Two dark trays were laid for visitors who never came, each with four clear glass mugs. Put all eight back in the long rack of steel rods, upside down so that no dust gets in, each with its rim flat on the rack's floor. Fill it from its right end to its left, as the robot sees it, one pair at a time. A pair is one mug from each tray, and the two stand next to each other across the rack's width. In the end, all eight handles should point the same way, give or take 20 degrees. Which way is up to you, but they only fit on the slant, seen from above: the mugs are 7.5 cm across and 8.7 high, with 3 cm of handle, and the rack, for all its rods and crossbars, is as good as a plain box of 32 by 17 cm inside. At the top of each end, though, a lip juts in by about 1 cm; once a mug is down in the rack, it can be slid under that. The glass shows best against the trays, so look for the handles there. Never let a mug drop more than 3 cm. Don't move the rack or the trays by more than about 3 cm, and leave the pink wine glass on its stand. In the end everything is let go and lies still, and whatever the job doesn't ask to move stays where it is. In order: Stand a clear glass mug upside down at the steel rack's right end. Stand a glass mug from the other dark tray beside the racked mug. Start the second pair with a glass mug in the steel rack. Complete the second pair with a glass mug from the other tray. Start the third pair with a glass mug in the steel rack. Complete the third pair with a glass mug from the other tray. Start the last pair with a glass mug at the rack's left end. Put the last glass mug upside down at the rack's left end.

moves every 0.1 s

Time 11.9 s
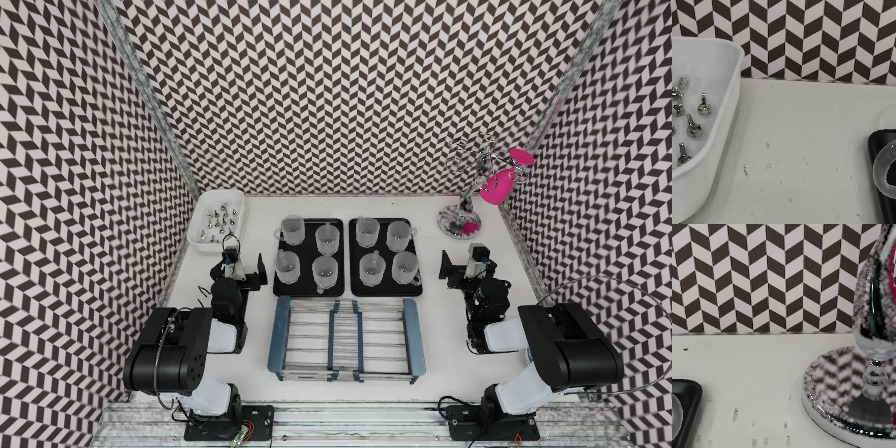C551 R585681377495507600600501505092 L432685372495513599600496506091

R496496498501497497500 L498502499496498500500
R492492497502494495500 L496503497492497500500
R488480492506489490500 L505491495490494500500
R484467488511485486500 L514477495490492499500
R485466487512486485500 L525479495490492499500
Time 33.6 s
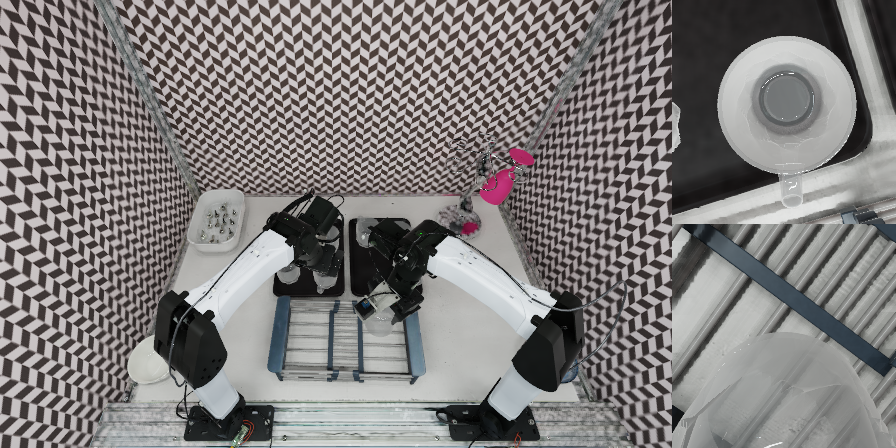C551 R525677326478596482441501580067 L485672360513593534596498470091

hold
hold
R500503502 L503504503501500499500
R499506503502499501490 L505509507502500498500
R498515504502499502490 L506522509503500498500
R498523504502499502490 L507532512503500497500
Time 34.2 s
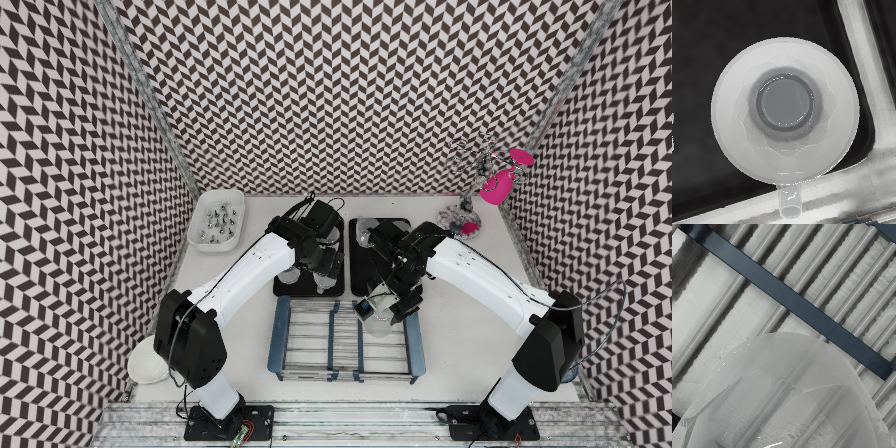C551 R525680326478596482441502580067 L486677360513593534596498470091

R498529505503499502490 L506539511502500498500
R497530507504499503490 L506539512503500498500
R496532507504499503490 L506536513502500498500
R496532507504499503490 L505535512
R498531506503498502490 L505531514
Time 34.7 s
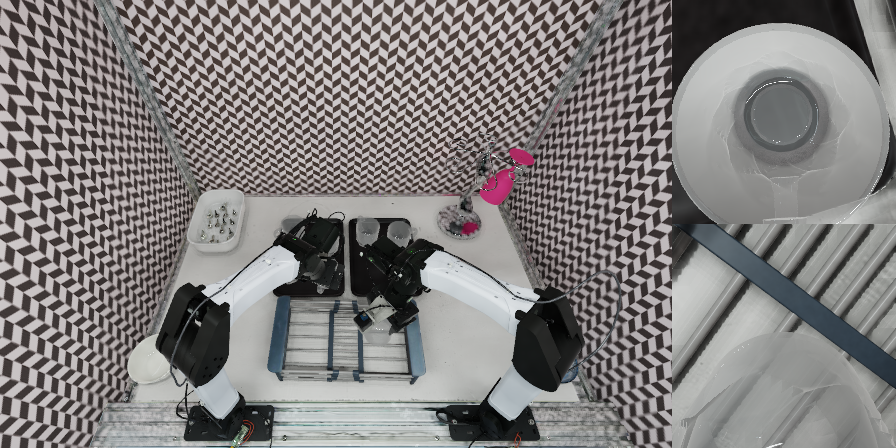C551 R525693326479596481440502580067 L487690361513593535595497470091

R500529506502498501490 L505529515499501500500
R500521506 L505521514
R502516506 L504519516
R505511506 L505515517
R507510506 L505513518
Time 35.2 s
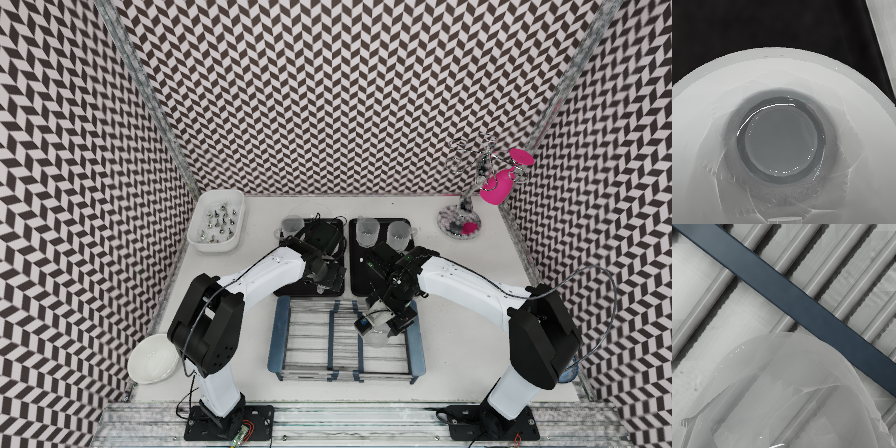C551 R525699326478596482439501579067 L487698364512593534595499470091

R508509505 L506511519
R506507505 L506508518
R506507504 L506507517
R506506504 L506508516
R506507503 L505508514
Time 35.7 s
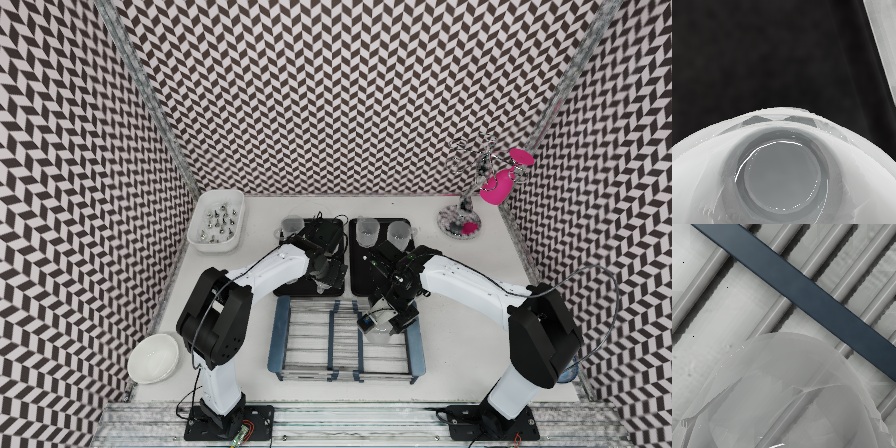C551 R527699328478596483439500579067 L488700368512593535595499470091

R505508503 L504508514
R505509502499500499490 L504508513499500499500
R505509502 L503506512
R504508501 L503505510
R504508500 L502505508
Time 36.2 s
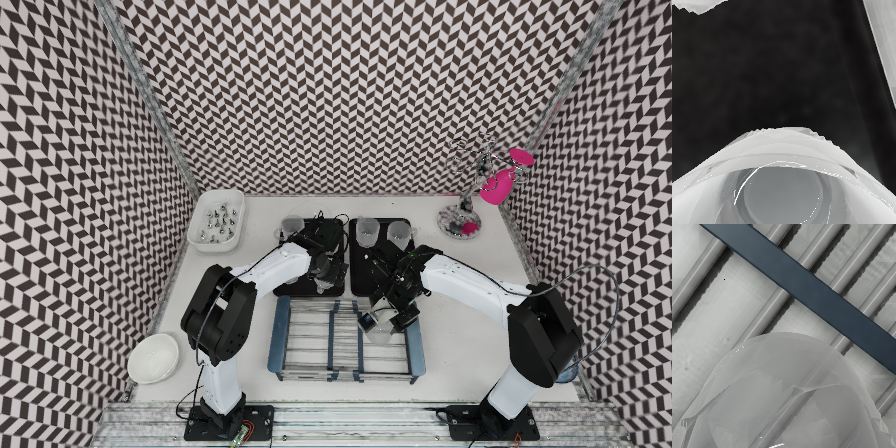C551 R527700329478596483439500580067 L489701369512593535595499470091

R503507500 L502504508
R503507500 L502504508
R503506501 L502504507
R502504501 L502503503
R502504501 L502501501
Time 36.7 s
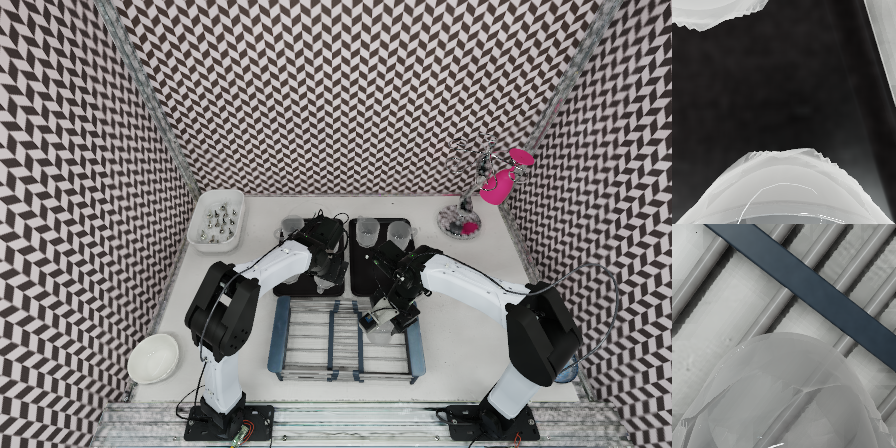C551 R528701328477596482439500580067 L489702371512593534595498470091

R502504500
R502504500
R502504500
R502504500
R503504500
R503504499
R503504499
R503504499
R503504499500500498514 L500500500500500500460
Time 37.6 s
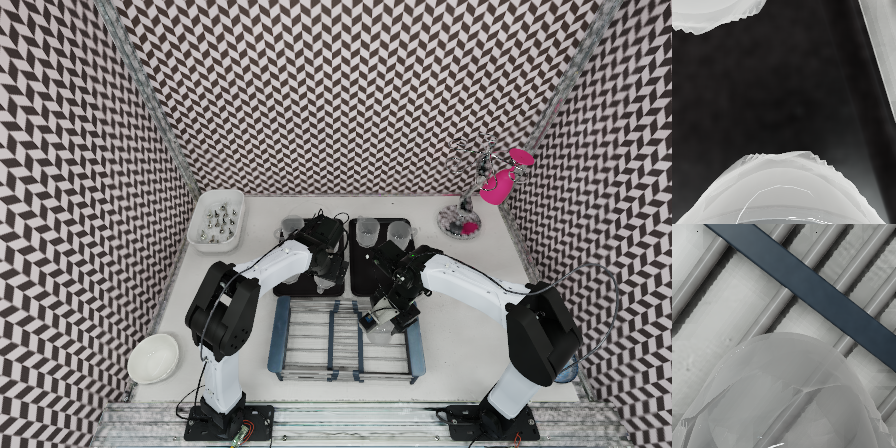C551 R528701328477596482439500580067 L489702371513593534595498470082

R503504499500500498510 L500500500500500500460
R502504499500500498508 L500500500500500500460
R499498501 L500500499500500500460
R499493502 L499500498499500501460
R500489502 L498500497
R500481502502501500500 L497492495497500501490
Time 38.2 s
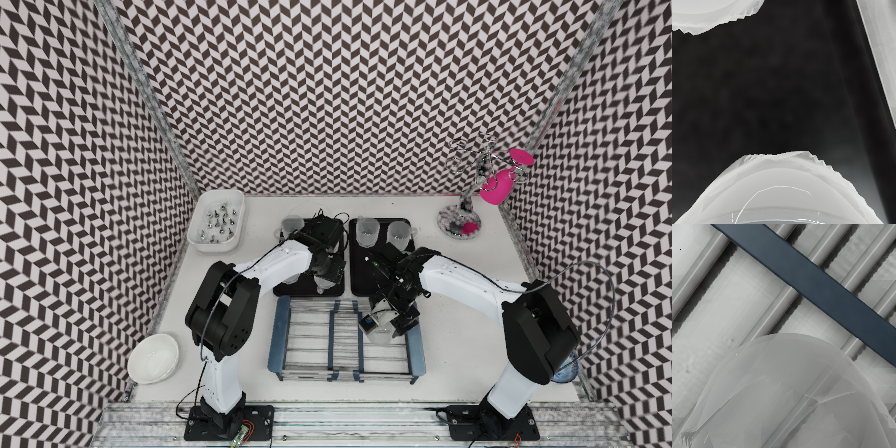C551 R528703328478596481439502579076 L489702371513593534595498470074

R500473502503500501500 L496483492496500502490
R498463503506501504500 L497465492497501501490
R497454503509501507500 L499450494499501499490
R497443502513501512500 L503434495502502493490
R496437501515501514500 L505423494504503488490
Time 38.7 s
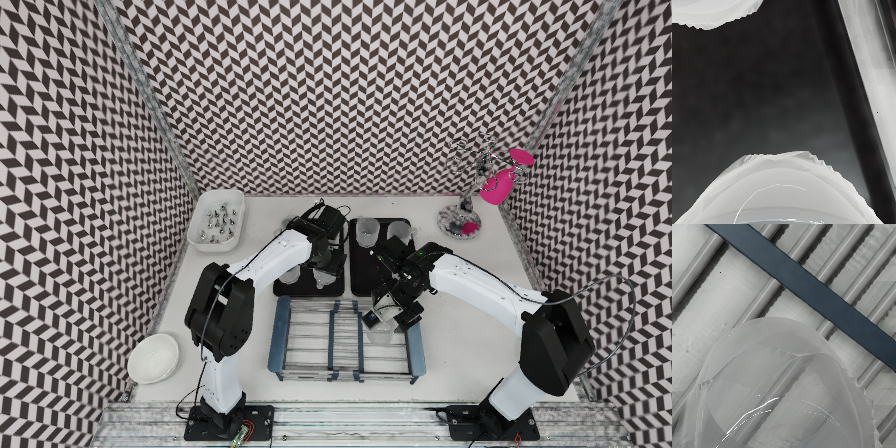C551 R528693329474596489440492579076 L490691370514594530595496469074

R494440502512504517500 L504424493506504486490
R491446504508507518500 L502429495507503486490
R488458508501512520516 L501450496506502490490
R485465513496516522516 L500468498505501493490
R484468516493518523509 L503478498505502493490
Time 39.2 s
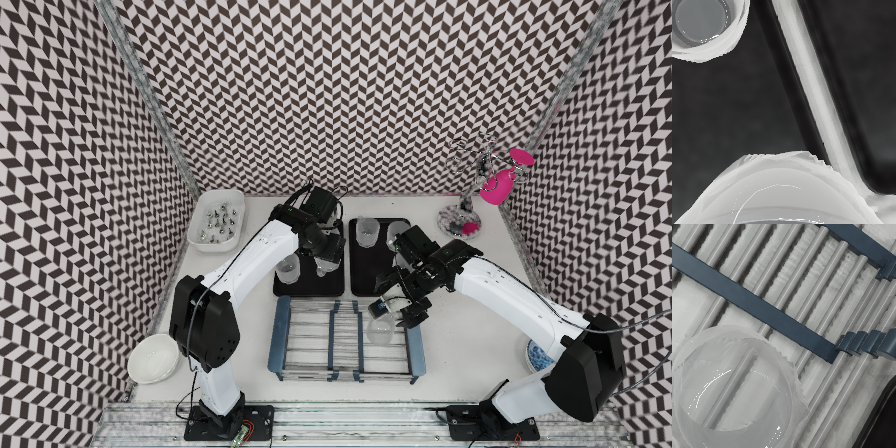C551 R527681332458591497451480585091 L491675370525591534593487467074

R483468516492519524500 L505478499506503491490
R483468515490518525500 L510472496508505484490
R485468515489518525500 L514466494510506478490
R487471511490515523500 L514464493511507477490
R488474507492511520500 L515463495512507477490
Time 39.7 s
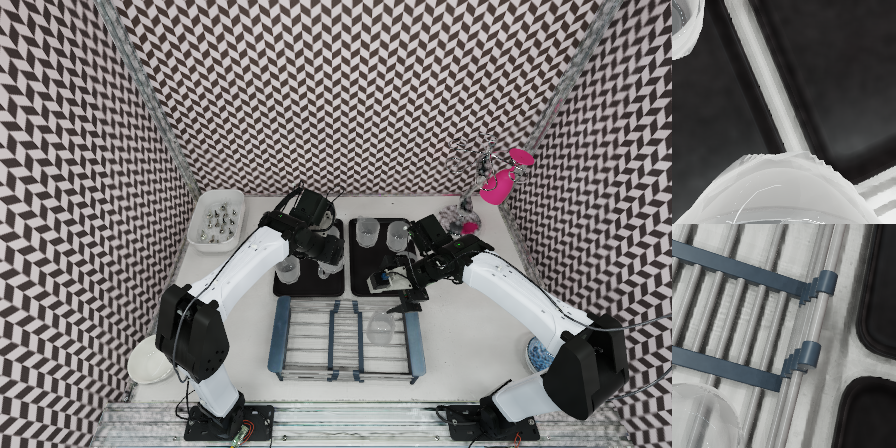C551 R524676338439579499476483596091 L493672367539586534589474463074

R488474505493509518500 L515464497512506479490
R490473506494508517500 L514466497512506480490
R491471508493510519500 L515463494513507476490
R493469510490512522500 L515459491514508472490
R493467510489513524500 L516453489515509469490
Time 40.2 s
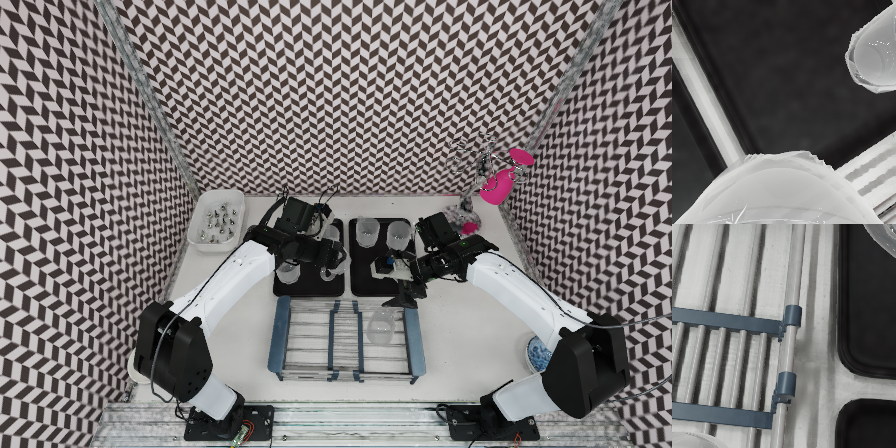C551 R523673342428569499492493599091 L495669364557574536580459456074

R493462511488512526500 L519448489516509467490
R494459510489511527500 L520446489517510466490
R495457509489510527500 L519447487517510465490
R496456508488509527500 L518447486516510465490
R497454507489508527500 L517446485516510465490
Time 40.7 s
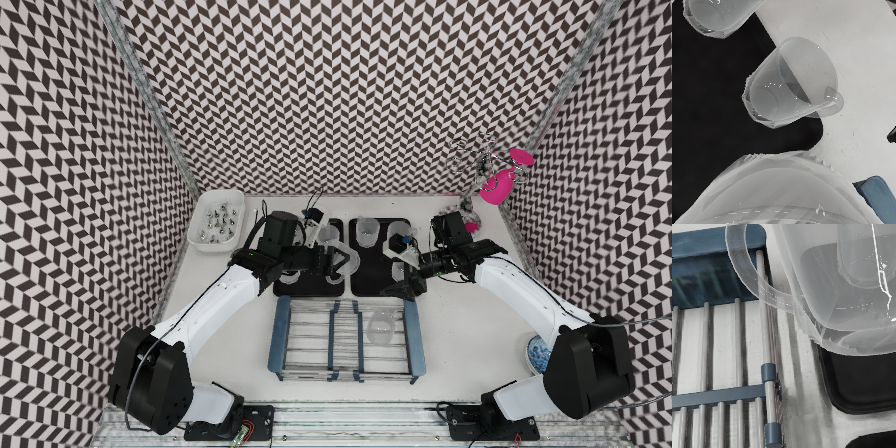C551 R523667347413550502510512599091 L499663359579548537561440448074

R499453506489507527500 L516443484517511465490
R500452504489507527500 L514442483518510466490
R502452502488506527500 L512440482519510466490
R504452500487505526500 L511439480519510466490
R505452499487504525500 L510438479520509465490
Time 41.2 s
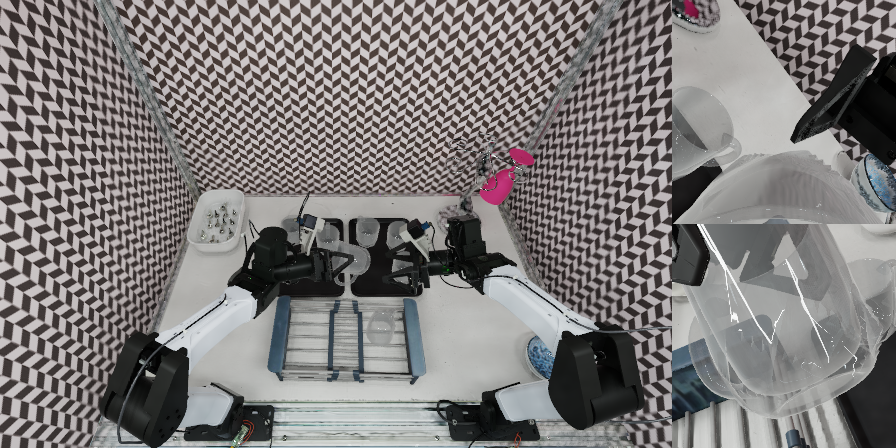C551 R525660350404527507517537591091 L504657355592517534535428441074

R506452498487503525500 L508437478521508465490
R508452496487502524500 L507440477520508466490
R509452495487502524500 L508445476519509468490
R510451493489502523500 L506453477517508473490
R510451491491502522500 L503459478515507477490
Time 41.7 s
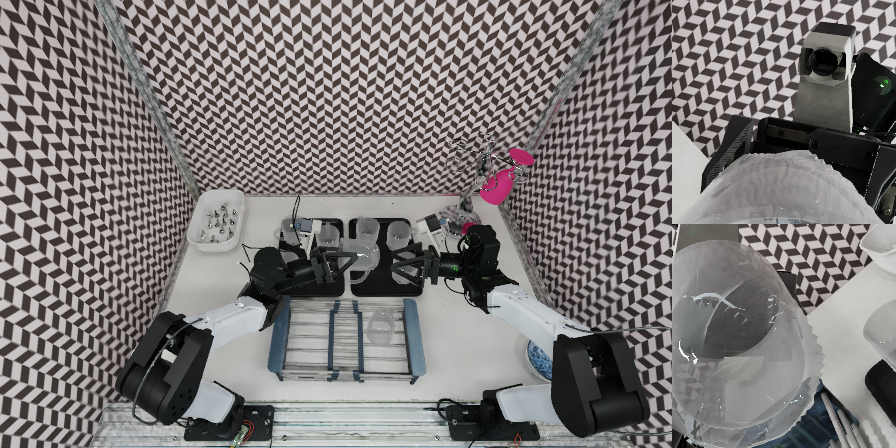C551 R529655350401504513512564576091 L508649352595486529509426433074

R508453491496501517500 L499463481514505483490
R508455490499500515500 L497469483512503487490
R508461489500500513500 L496474486510502491490
R508467488499500512500 L497480488508501493490
R507471489499500510500 L498485489506501495490
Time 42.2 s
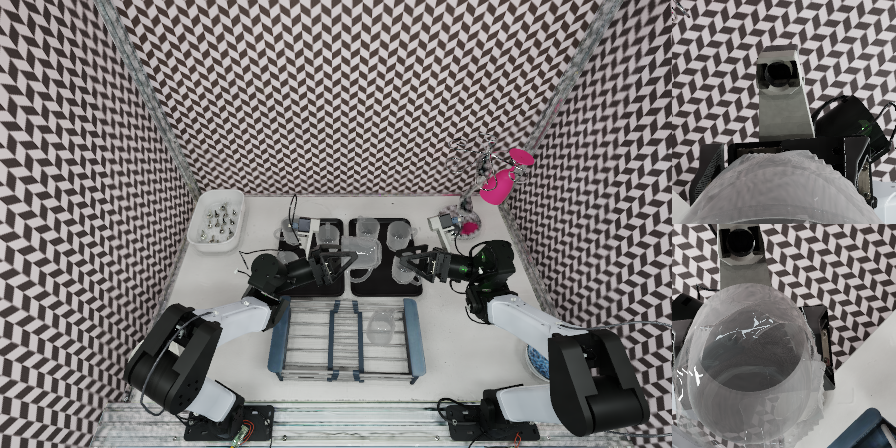C551 R531647348402491515503574567091 L508645350594476525501430429074

R508474490497500510500 L498487490505501496490
R509477491495501510500 L498487490505501496490
R507480493496501508500 L498487490505501496490
R505482495499501506500 L498487490505501496490
R504484498501501504500 L497487491506500496490
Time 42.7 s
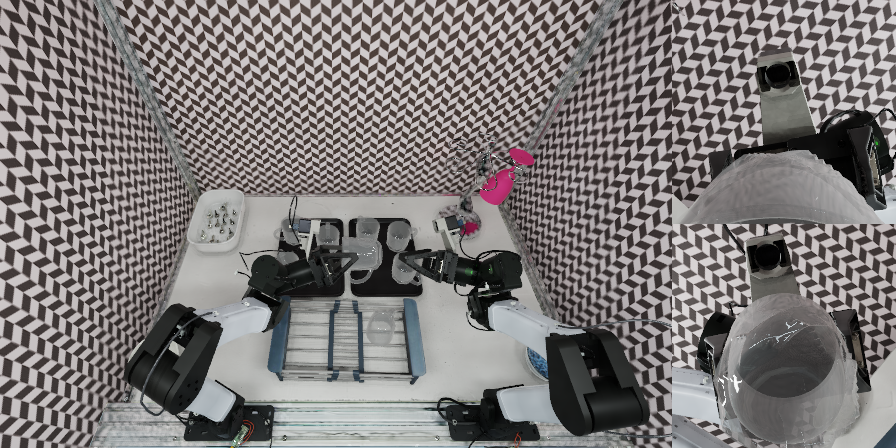C551 R533645346402485515497580560091 L508645349594475524499430428074

R503486499502502503500 L497488493505500497490
R503487500503502503500 L497489495505500497490
R502488500504502503500 L498491497503500498490
R502488500504502502500 L499495498
R502488500504502502500
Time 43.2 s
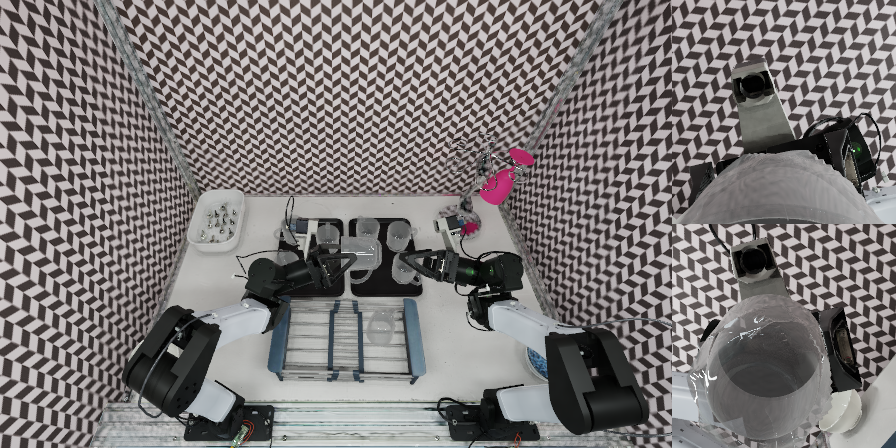C551 R533644346402484516496581559091 L508641347593471522497434425074

R502488500504502502500
R502489499504502502500 L500502501
R501490499504501501500 L500502501
R501493498503501501500 L500502501
R500496499 L500502501
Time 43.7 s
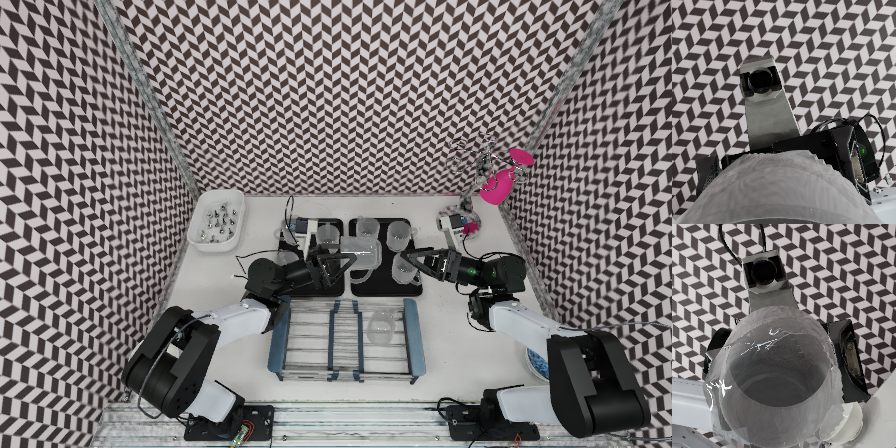C551 R534642346403482517496579561091 L508641347593471522497434425074

R500498500 L500502501
L500502501
L500502501
L500502501
R497500503499501499500
R494501505498502499500
R485499506498502499500
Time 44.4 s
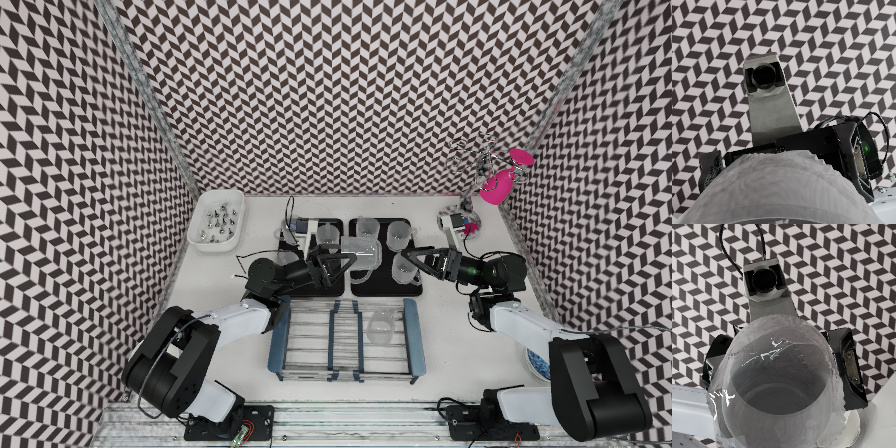C551 R534641347403482519497579561091 L508642347593471522497433426074

R478497506
R471496504
R472496504501502499500
R480498504
R483499503
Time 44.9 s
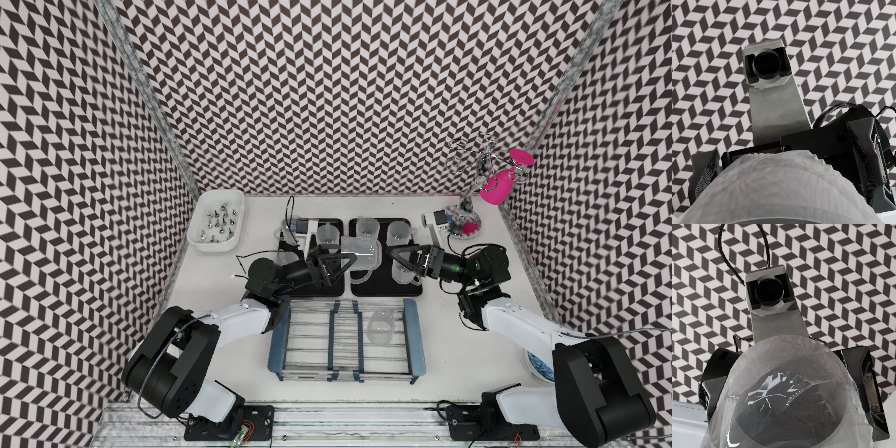C551 R524639347404482520498580561091 L508642347593471522497433426074

R484500502501501499500
R482499499
R485499499
R487501500
R488502501501499499500
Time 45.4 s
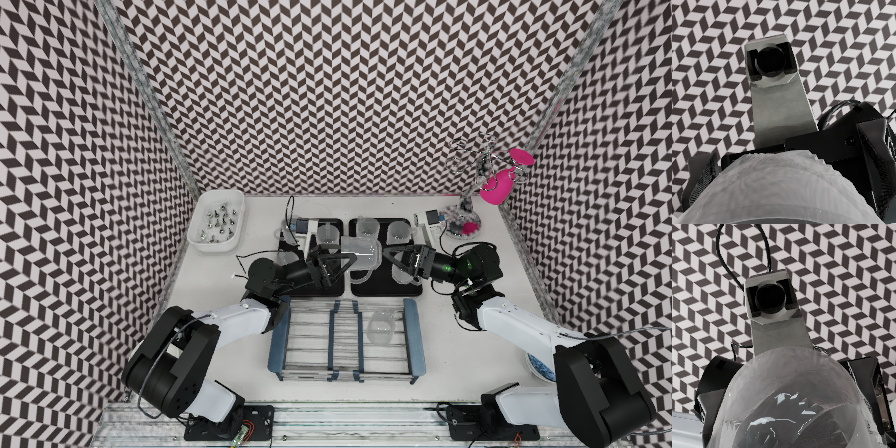C551 R520639347404482520498579561091 L508642347593471522497433426074

R487502500
R486503500
R488504500
R490505501500498499500
R491505501
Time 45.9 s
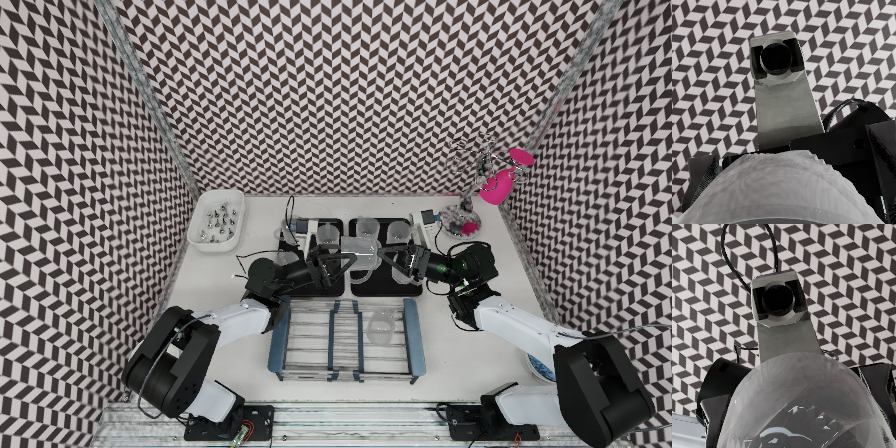C551 R517638347404481520497578562091 L508642347593471522497433426074

R492505500
R493503499
R494503499
R494503499
R495503499
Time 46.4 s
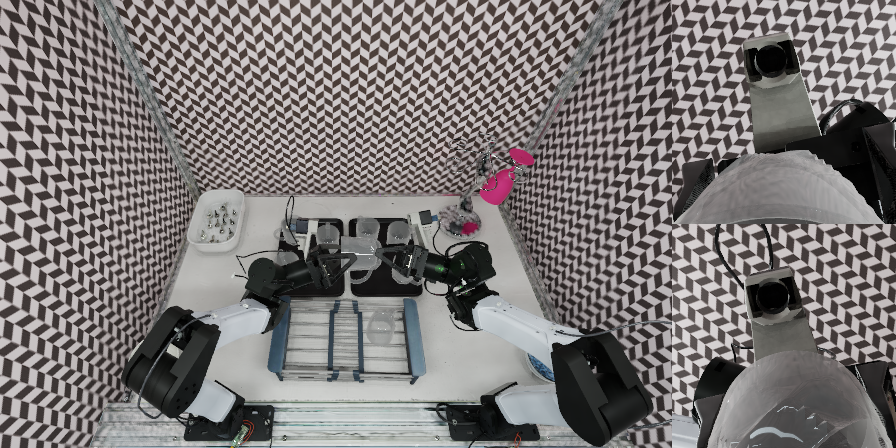C551 R516639347404482519497579561091 L508642347593471522497433426074

R496502500
R498501500
hold
hold
hold
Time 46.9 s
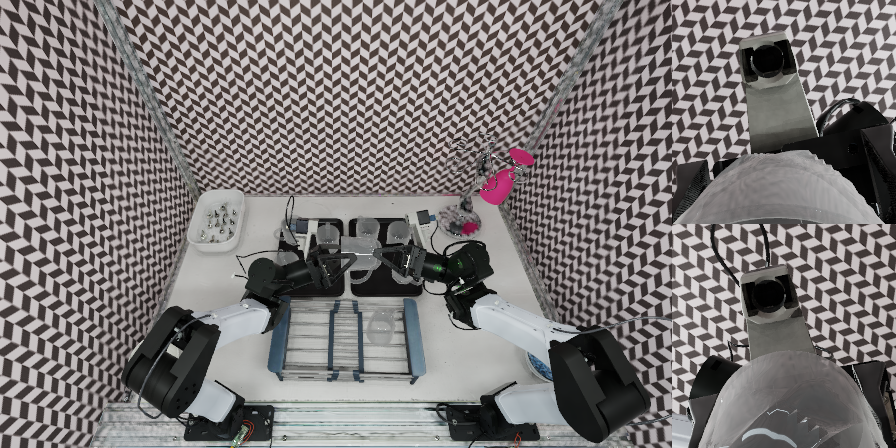C551 R515639347403482519498578562091 L508642347593471522497433426074

hold
R499500499500499499460
R499500499500499499460
R500500499500499500460
R500499499500499500460 L501501501
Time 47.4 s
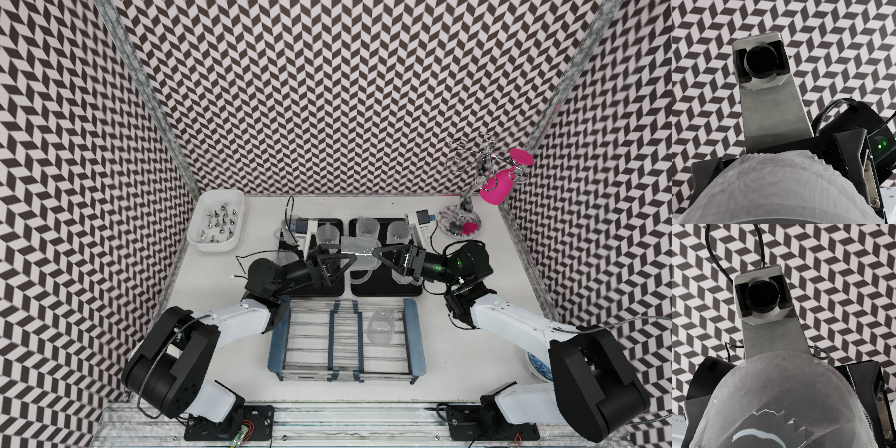C551 R515639347403482519498579562065 L508641347593471522497434425074

R500499499500499500460
R500499499500499500460 L501501502
L500501502
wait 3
L501502501
L501502501
R500499498 L501502501499500501518
R500498498 L501502500499500501519
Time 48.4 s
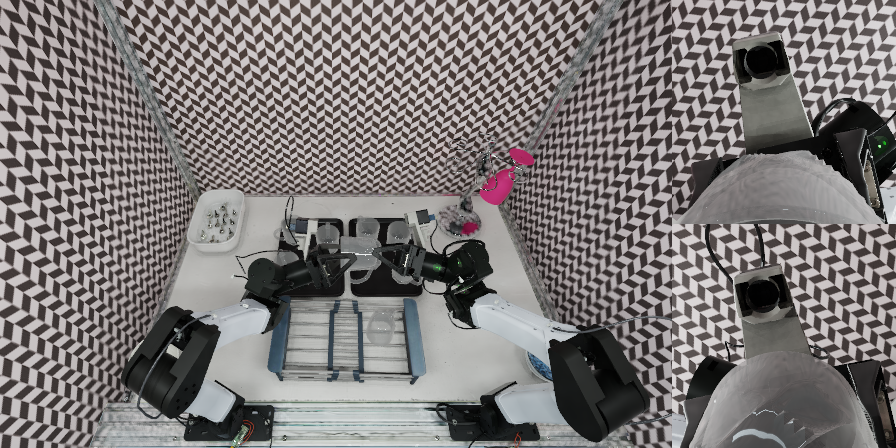C551 R515640347403483517497579562065 L508641347593471522497434425082

R503499496501498500490 L497502498500501501517
R507498499 L492501496501502501500
R514501500501500499490 L479501495501503501500
R519505499501500497490 L467503494501503501500
R519510496504498492490 L465506495499502501500
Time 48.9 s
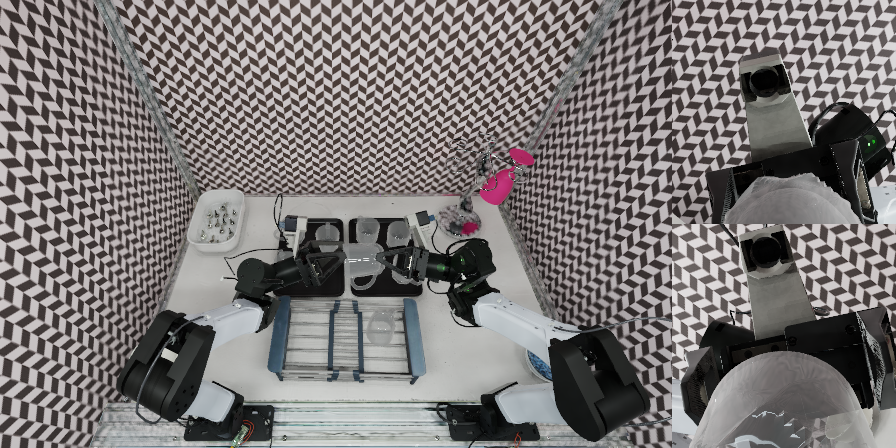C551 R518642345402487511496579561065 L500640348593471523498434424091

R514513489508495488490 L471508494498503502500
R507513483512492486490 L485513497495503504500
R504511483516491485490 L495518502493501506500
R503510485516492484490 L504522507494499512500
R503514487515493484490 L507526513496496517500
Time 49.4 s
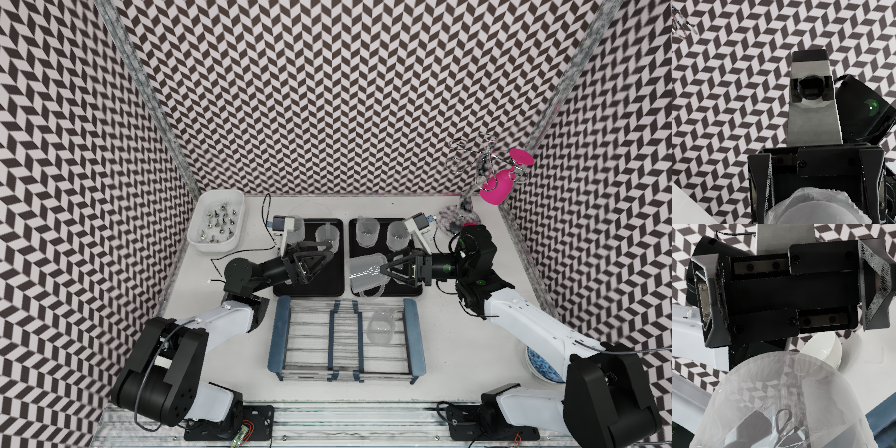C551 R519645340400502499501570571065 L495643350594476526503432427091

R504519485514493482490 L509527520498494522500
R504524482513492481490 L510529525499493525500
R504524482510492482490 L509532523497493523500
R504526483507493483490 L509535518495494521500
R503528484504494484490 L507534514495494520500
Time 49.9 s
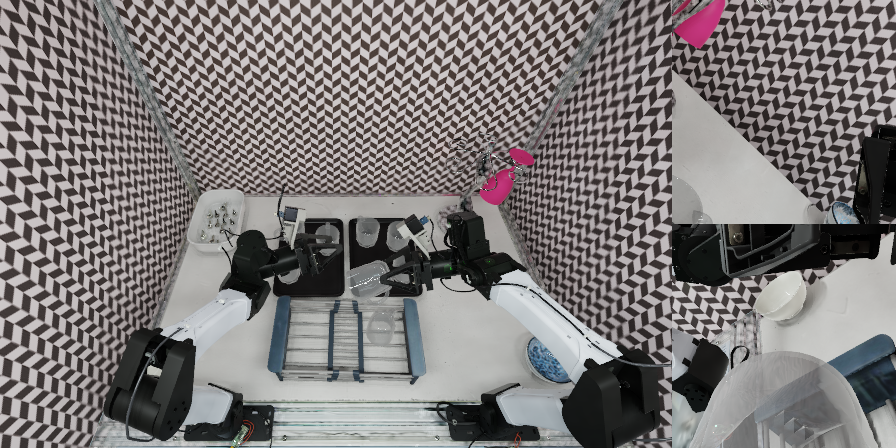C551 R520648336403522493506557582065 L498649358594499535526435428091

R503526484504494485490 L507529513496495518500
R503521484504493486490 L506525514497495517500
R503518484505493486490 L506525513497496517500
R504517484505493486490 L506527514496496517500
R504517484504493486490 L506529514496496517500
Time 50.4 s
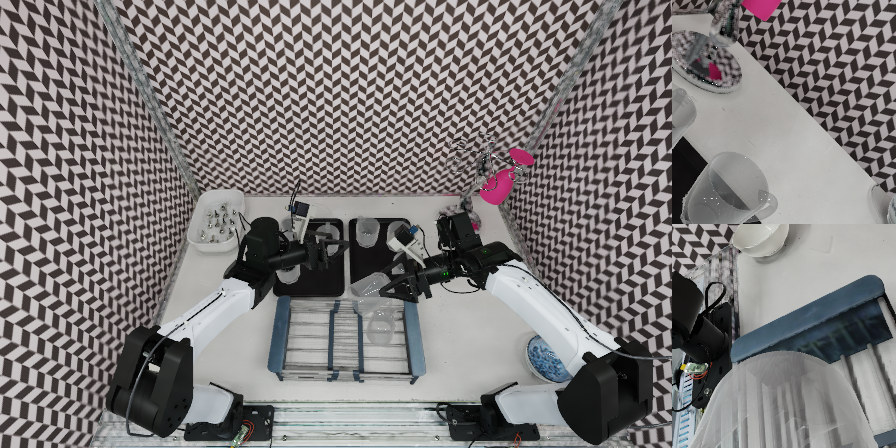C551 R520654332408538488509549587065 L500653364589516542543441432091

R504519483506491484490 L507532518496494521500
R503520482509489481490 L508534522496493525500
R503522481511487479490 L509535525497492528500
R504523480512487478490 L508536526497491529500
R506524480512487477490 L506539525496491530500
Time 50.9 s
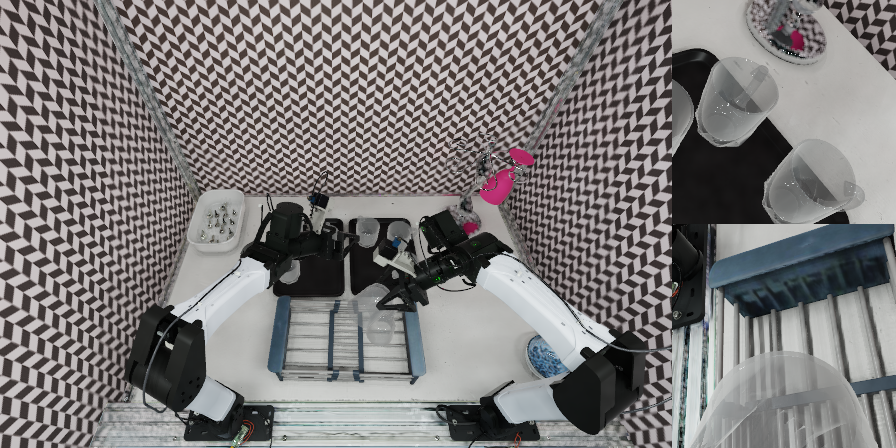C551 R518660327420558483505534594065 L504659373577540549563455437091

R507525481512487477490 L505540525496490530500
R508524482512487476490 L503540525496490531500
R508524483512488476490 L503539524496490531500
R509523483512488476490 L503538524495490531500
R510523483512489475490 L503537523495491530500
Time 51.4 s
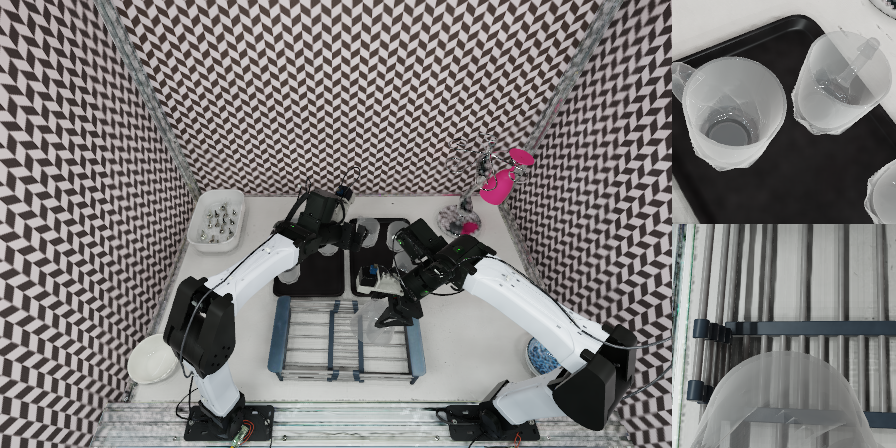C551 R518667321441579483494517598065 L509667384554562557582478446091

R510522485512490476490 L504535520496492526500
R511520487511491477490 L504533515496494522500
R512517491509493481490 L502528510496496518500
R512515492508494483490 L501522506496498513500
R510513491507494485490 L500518502497499509500
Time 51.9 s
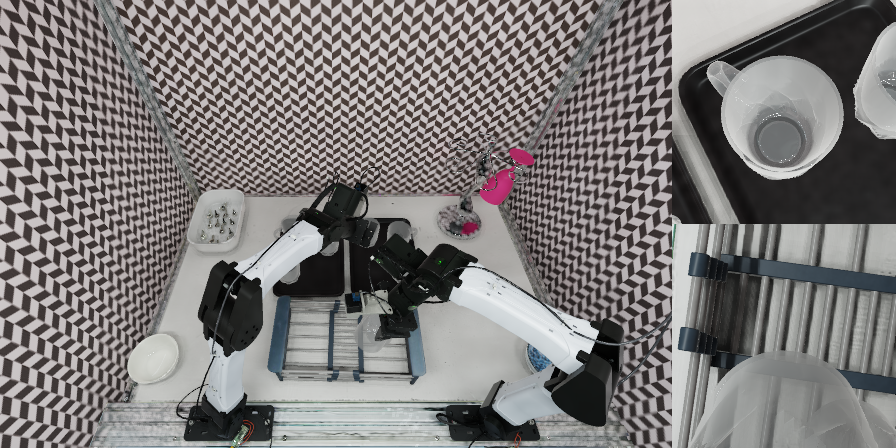C551 R518672316460591488485506599065 L512672391537572559588494452091

R509512490506494486490 L501516500497500506500
R508511491505494487490 L503516499497501505500
R510509495504497489490 L504515499497501504500
R509508495503497490490 L504515498497501504500
R509507494502497491490 L504514498497501503500
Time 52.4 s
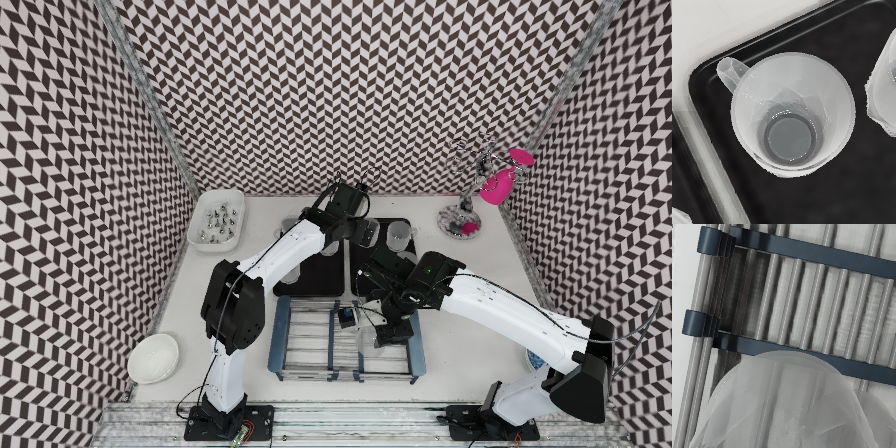C551 R517674313468594491479502598065 L512673391534573559588497453091

R507507492502496491490 L504513498497502503500
R508507493502497492490 L504514498497502503500
R509506495501498493490 L503513498497502502500
R511504498501499494490 L502508498
R511504499500500494490 L501502498
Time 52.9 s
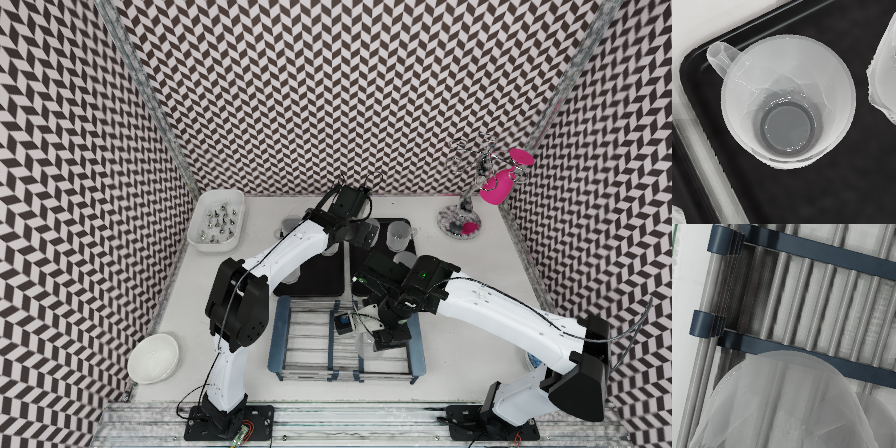C551 R516675312471595492476501597065 L512677391533575557588498452091

R511504498500500494490
R510504498500500494490
R509504498500500495490
R506503499500499497490
R503502499
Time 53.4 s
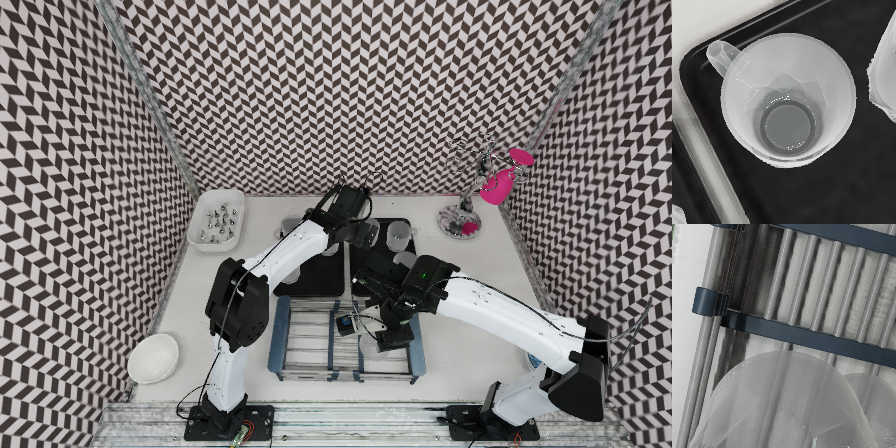C551 R519676312475597492476502597065 L512677391533575557588498452091

R502501499
hold
hold
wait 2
R497501500 L503502504501500499500
R494502501500502501490 L505505508502500499500
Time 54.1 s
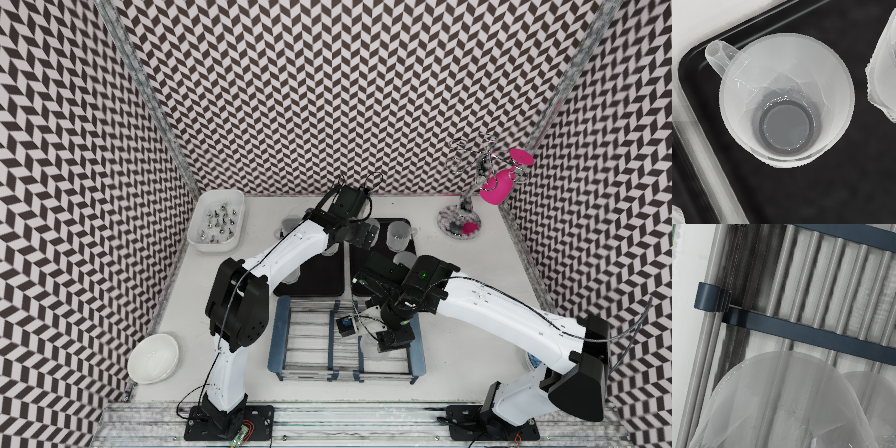C551 R519676311476597492475502597065 L513677391533575557588498452091

R491506501 L509517515
R489510502500501501490 L513529521503500499500
R492516502501499502490 L514539524
R496522501501497501490 L514539525501499500500
R500526499500494501490 L512531523
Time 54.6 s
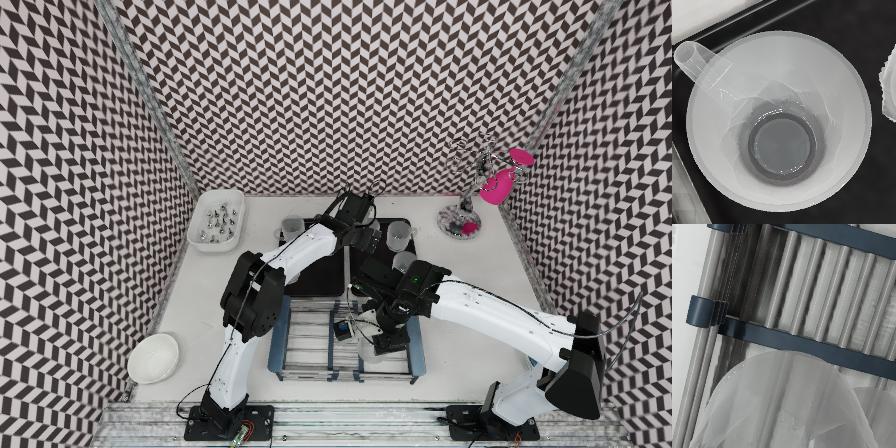C551 R518681311477597491473502596065 L517689396533576556588498452091

R501524498501491502490 L510523522
R504526498502487503490 L509517522502499498500
R507528496501484504490 L509515523
R510526495501482504490 L509514524
R509521495501482505490 L507515521
